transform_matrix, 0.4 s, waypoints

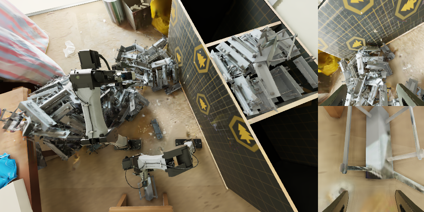R -176 87 42, -60 -14 -79, -22 98 0, 71. L 363 129 392, 37 -78 -51, -85 -6 -52, 73. Camera 68 6 887, 26 -2 -97, -1 -100 1
right matrix: -0.769 -0.220 -0.600 -0.176 -0.171 0.976 -0.137 0.087 0.615 -0.003 -0.788 0.042; gripper: 0.071
left matrix: -0.372 -0.853 0.367 0.363 -0.623 -0.064 -0.780 0.129 0.688 -0.518 -0.508 0.392; gripper: 0.073

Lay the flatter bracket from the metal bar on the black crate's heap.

right matrix: -0.738 -0.208 -0.642 -0.185 -0.167 0.978 -0.125 0.092 0.654 0.015 -0.757 0.054
left matrix: -0.372 -0.852 0.367 0.363 -0.623 -0.064 -0.779 0.129 0.688 -0.519 -0.508 0.392; gripper: 0.074
